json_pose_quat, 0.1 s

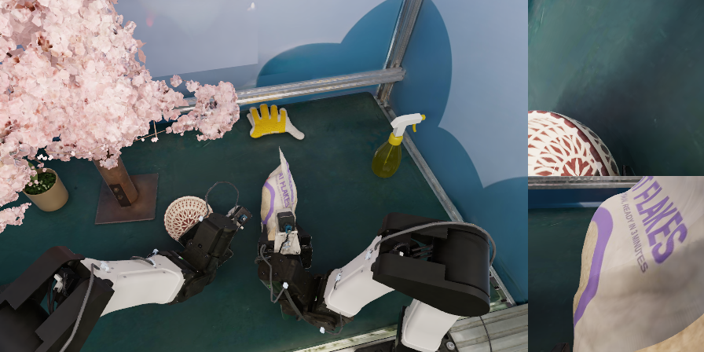R 288 -116 83, 97 -9 -24, -10 -100 0, 62. L 339 36 45, 78 -12 -61, -57 -55 -61, 11. Camera -98 11 807, 59 -14 -80, -22 -98 1
{"right": {"position": [0.288, -0.116, 0.083], "rotation": [0.029, 0.788, -0.038, 0.614], "gripper": 0.062}, "left": {"position": [0.339, 0.036, 0.045], "rotation": [0.157, -0.779, 0.448, -0.410], "gripper": 0.011}}

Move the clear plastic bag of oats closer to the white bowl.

{"right": {"position": [0.293, -0.116, 0.130], "rotation": [-0.027, 0.754, -0.068, 0.653], "gripper": 0.021}, "left": {"position": [0.303, 0.051, 0.069], "rotation": [0.137, -0.766, 0.447, -0.442], "gripper": 0.000}}
